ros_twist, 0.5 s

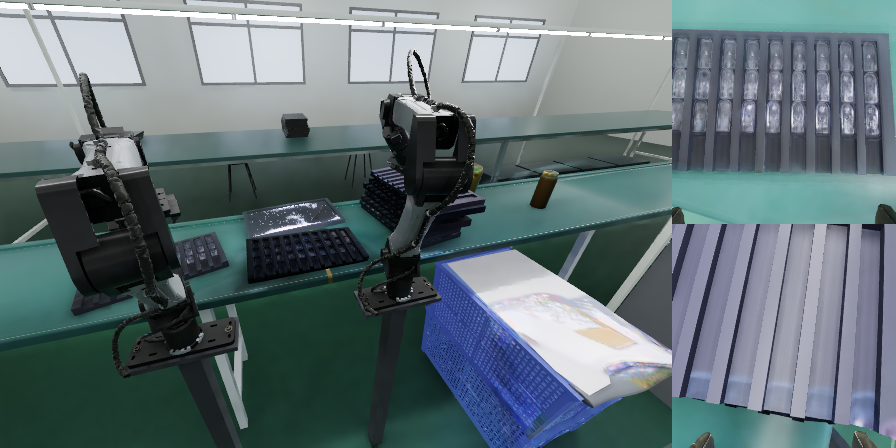R 205 -392 239, 19 -59 -78, -96 -26 -4, 68. L 216 319 189, 51 17 -84, 29 -96 -1, 93. Camera -446 49 509, 83 -25 -50, -28 -96 0

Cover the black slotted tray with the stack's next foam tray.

right_twist: {linear: {x: -0.008, y: -0.052, z: -0.003}, angular: {x: -0.04, y: -0.03, z: -0.19}}
right_gripper: {position: 0.068}
left_twist: {linear: {x: -0.024, y: 0.138, z: 0.032}, angular: {x: -0.04, y: 0.13, z: 0.19}}
left_gripper: {position: 0.093}
